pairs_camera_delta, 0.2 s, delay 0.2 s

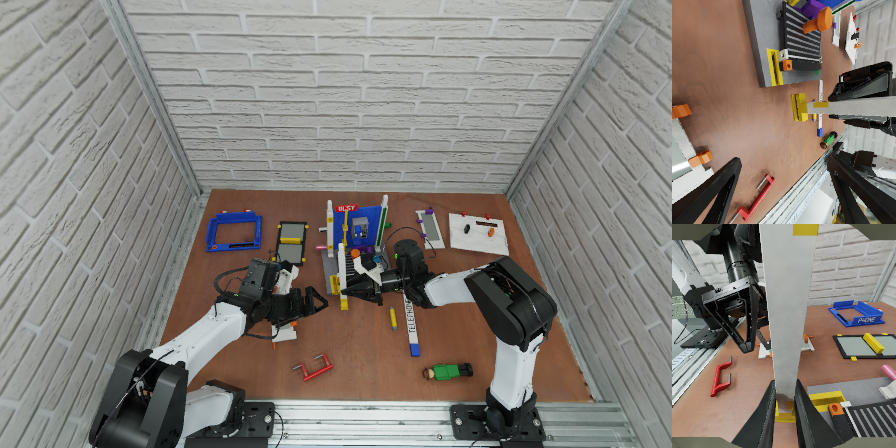R 26 168 867, -98 19 11, -6 -72 70, 16. L -65 217 846, 68 23 70, 72 -41 -56, 88. Camera 897, 1 -62 -78

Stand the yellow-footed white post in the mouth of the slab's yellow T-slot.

R: position x=-10 y=+9 z=+6 rotation rx=+6.2 ry=-5.1 rz=-0.3 grip=-16 | L: position x=+0 y=+0 z=+0 rotation rx=+0.0 ry=+0.0 rz=-0.1
